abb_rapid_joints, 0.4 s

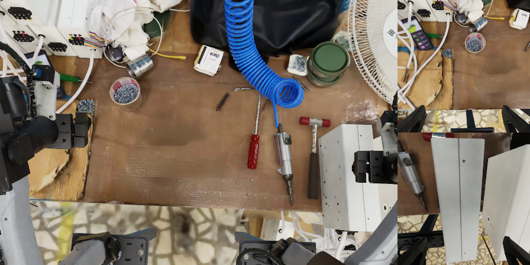R joints -38 87 93 -88 1 -38, 218 -401 241, 11 -10 -99, 0 -100 10, 93. L joints 12 78 99 -84 7 11, 279 269 321, 46 -2 -89, -2 -100 1, 93. Camera 107 -10 953, 24 1 -97, 4 -100 0
T_ROB_R: MoveAbsJ [-37.8,86.6,92.7,-87.8,0.8,-38.2], vmax, fine, tool0;
T_ROB_R: g_MoveTo 92.7;
T_ROB_L: MoveAbsJ [12.1,78.2,99.4,-84.4,6.9,11.4], vmax, fine, tool0;
T_ROB_L: g_MoveTo 92.7;

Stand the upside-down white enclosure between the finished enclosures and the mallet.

T_ROB_R: MoveAbsJ [-37.3,86.5,93.5,-88.7,0.4,-37.5], vmax, fine, tool0;
T_ROB_R: g_MoveTo 93.1;
T_ROB_L: g_MoveTo 93.1;
